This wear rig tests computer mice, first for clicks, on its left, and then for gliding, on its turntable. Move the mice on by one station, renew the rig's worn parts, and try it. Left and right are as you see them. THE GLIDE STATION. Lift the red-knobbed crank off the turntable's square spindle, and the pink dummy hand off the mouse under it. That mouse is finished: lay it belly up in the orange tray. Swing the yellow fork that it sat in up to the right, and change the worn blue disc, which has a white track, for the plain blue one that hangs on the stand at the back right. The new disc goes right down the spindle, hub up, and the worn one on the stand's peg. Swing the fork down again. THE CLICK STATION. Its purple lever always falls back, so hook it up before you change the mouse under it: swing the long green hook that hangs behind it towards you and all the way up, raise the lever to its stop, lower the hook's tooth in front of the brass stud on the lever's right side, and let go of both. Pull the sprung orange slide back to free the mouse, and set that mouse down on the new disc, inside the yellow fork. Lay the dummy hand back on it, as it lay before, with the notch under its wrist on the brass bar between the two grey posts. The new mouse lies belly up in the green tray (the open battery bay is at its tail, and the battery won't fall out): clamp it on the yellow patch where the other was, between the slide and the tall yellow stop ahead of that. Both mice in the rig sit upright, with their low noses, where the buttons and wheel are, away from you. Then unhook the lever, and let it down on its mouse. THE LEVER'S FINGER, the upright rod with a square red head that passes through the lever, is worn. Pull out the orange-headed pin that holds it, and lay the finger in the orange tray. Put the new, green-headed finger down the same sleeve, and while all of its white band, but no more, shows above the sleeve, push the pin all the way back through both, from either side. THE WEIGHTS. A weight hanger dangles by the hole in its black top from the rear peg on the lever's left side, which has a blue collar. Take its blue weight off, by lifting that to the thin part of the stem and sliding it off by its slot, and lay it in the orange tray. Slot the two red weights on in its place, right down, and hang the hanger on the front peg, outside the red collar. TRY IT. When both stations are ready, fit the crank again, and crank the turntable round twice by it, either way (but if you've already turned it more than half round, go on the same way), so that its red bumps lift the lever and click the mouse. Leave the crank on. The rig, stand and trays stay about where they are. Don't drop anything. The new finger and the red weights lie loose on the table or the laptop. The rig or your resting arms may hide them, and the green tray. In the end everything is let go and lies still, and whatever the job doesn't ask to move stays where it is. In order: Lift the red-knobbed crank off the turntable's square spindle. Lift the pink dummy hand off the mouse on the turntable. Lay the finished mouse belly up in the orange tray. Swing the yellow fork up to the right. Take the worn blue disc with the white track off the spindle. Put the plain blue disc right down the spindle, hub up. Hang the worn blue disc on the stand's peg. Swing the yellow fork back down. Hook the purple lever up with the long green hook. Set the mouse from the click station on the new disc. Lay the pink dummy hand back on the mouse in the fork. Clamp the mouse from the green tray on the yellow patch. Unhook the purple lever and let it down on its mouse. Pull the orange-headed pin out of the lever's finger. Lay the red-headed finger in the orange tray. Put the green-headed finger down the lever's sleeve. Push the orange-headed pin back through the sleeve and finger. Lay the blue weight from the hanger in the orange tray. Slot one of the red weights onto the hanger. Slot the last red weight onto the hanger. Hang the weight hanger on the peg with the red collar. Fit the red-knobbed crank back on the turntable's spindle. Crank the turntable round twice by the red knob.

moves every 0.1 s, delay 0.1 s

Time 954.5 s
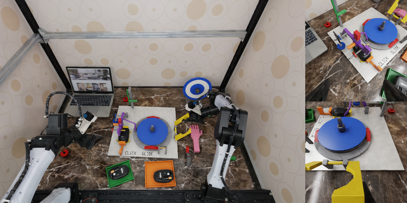C549 R546701385419558505505499600017 L429674348555567550570496429090

R500499501501500500495
R500499501501500500495
R500499500500500500495
R500499499500500500495
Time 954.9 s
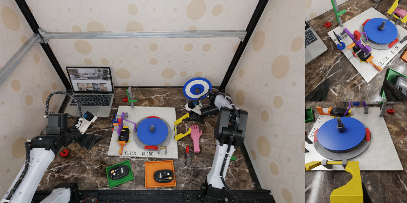C549 R546701386418558505505498600010 L429674348555567550570496429090

R500500499499500500495
R500500499499500500495
R500499499499500500495
R492490501500499492508
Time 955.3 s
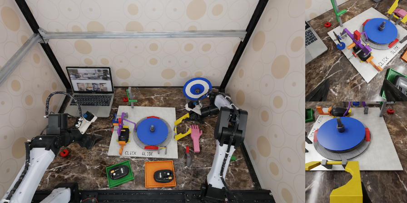C549 R546701386418558506505498600010 L429674348555567550570496429090

R483481504501499484500
R474477505501500477500
R467475505501500475500
R465482506501502476500
